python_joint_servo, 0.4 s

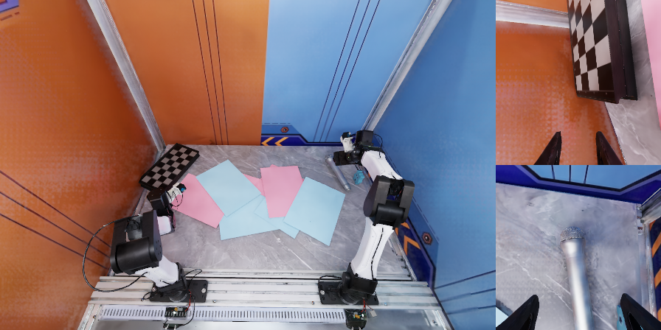R joints -12 123 105 -34 -7 -18, 555 -406 129, 63 -2 -78, 10 -99 10, 77. L joints 18 90 25 44 -16 79, 365 468 98, 77 53 -34, -23 -27 -94, 33. Camera -140 54 873, 65 1 -76, 1 -100 0
right.servo_j([-0.218, 2.146, 1.829, -0.593, -0.127, -0.307])
right.gripper.move(0.077)
left.servo_j([0.308, 1.566, 0.436, 0.764, -0.273, 1.378])
left.gripper.move(0.033)

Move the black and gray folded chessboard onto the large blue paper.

right.servo_j([-0.248, 2.418, 2.277, -0.943, -0.229, -0.388])
left.servo_j([0.351, 1.644, 0.469, 0.839, -0.295, 1.549])
left.gripper.move(0.032)
